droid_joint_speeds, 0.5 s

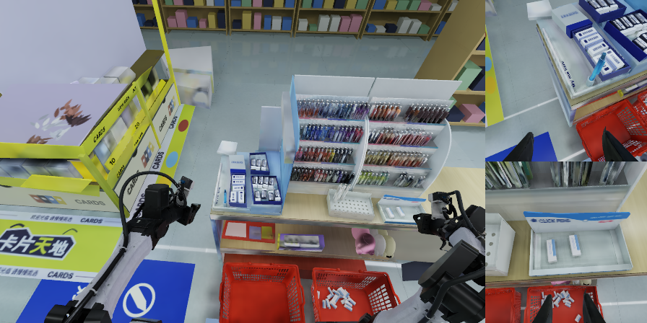R joints -52 104 72 -19 -30 -32, 353 -618 122, 73 -11 -68, -15 -99 0, 24. L joints -6 76 55 -19 16 15, 381 222 191, 70 -35 -62, -47 -88 -2, 58. Camera -62 42 892, 68 -1 -74, -1 -100 0

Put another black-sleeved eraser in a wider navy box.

[0.00, 0.00, 0.00, 0.00, 0.00, 0.00, 0.73, 0.00, 0.01, 0.01, -0.01, 0.00, -0.01, 0.35]
